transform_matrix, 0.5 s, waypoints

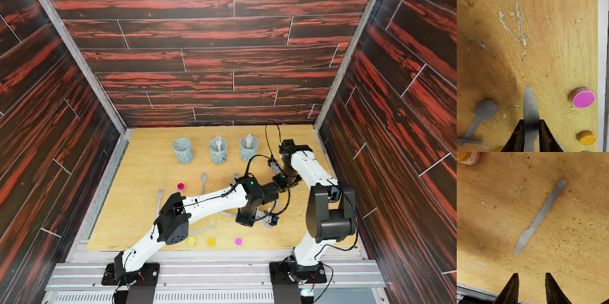R 299 -288 97, -1 0 -100, 48 -88 -1, 28. L 181 -124 64, -1 3 -100, -95 32 2, 15. Camera -114 -63 881, 62 1 -78, -1 -100 -1
right matrix: 0.879 0.477 -0.014 0.299 0.477 -0.879 0.004 -0.288 -0.010 -0.010 -1.000 0.097; gripper: 0.028
left matrix: -0.316 -0.949 -0.011 0.181 -0.949 0.315 0.028 -0.124 -0.023 0.019 -1.000 0.064; gripper: 0.015

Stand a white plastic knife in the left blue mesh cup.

right matrix: 0.879 0.477 -0.013 0.299 0.477 -0.879 0.004 -0.288 -0.010 -0.010 -1.000 0.098
left matrix: -0.042 -0.997 0.070 0.289 -0.935 0.014 -0.354 -0.045 0.351 -0.080 -0.933 0.187; gripper: 0.011
